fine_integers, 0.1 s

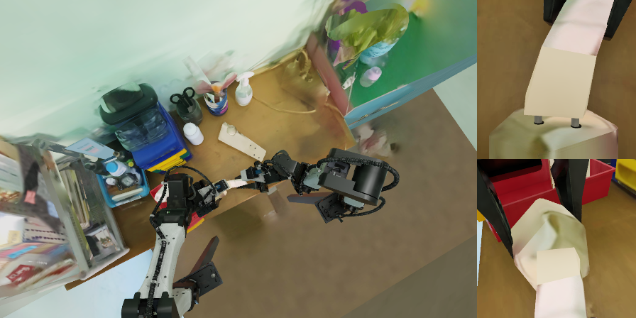R 230 -6 43, 26 92 -30, 95 -30 -11, 29. L 243 86 37, 2 -58 -81, -100 -2 0, 55. Camera 189 23 928, 13 -7 -99, -48 -88 0
23026,-565,4293,-17058,-11448,-11478,2861,24326,8617,3684,18876,-18495,6129,5518

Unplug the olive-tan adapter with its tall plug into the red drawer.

22916,-300,4178,-17013,-11613,-11402,0,24149,8583,3601,18863,-18508,6013,1456
